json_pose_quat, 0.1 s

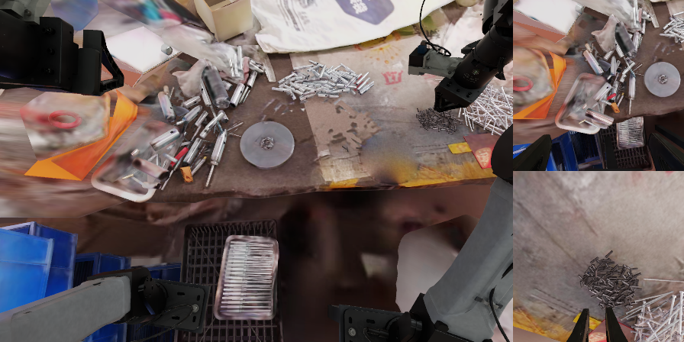R 463 -333 66, 6 -2 -100, 79 -61 6, 16. L 276 274 301, 48 0 -88, -1 -100 -1, 92. Camera 53 1 545, 40 10 -91, 12 -99 -6
{"right": {"position": [0.463, -0.333, 0.066], "rotation": [0.024, 0.896, 0.443, 0.023], "gripper": 0.016}, "left": {"position": [0.276, 0.274, 0.301], "rotation": [0.001, -0.969, 0.006, -0.246], "gripper": 0.092}}

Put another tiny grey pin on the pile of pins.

{"right": {"position": [0.429, -0.262, 0.080], "rotation": [0.013, 0.835, 0.550, 0.012], "gripper": 0.017}, "left": {"rotation": [0.002, -0.969, 0.006, -0.246]}}
